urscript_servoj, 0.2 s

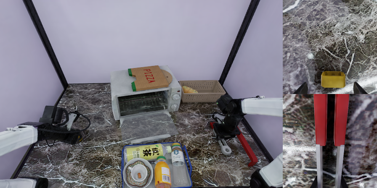R joints 9 92 49 -45 1 4, 255 -371 15, 3 0 -100, 3 -100 1, 25. L joints -6 68 30 -21 5 11, 269 355 43, 48 -14 -86, -30 -95 -1, 63. Camera -159 22 684, 75 0 -66, -2 -100 -2
servoj([0.1504, 1.6069, 0.8586, -0.7917, 0.0207, 0.0702]) # right
rq_move(189) # right
servoj([-0.1104, 1.1892, 0.5209, -0.3721, 0.0870, 0.1908]) # left
rq_move(89) # left

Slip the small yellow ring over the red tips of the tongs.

rq_move(255) # right
servoj([-0.1208, 1.2375, 0.5019, -0.3016, 0.0897, 0.1969]) # left
rq_move(91) # left
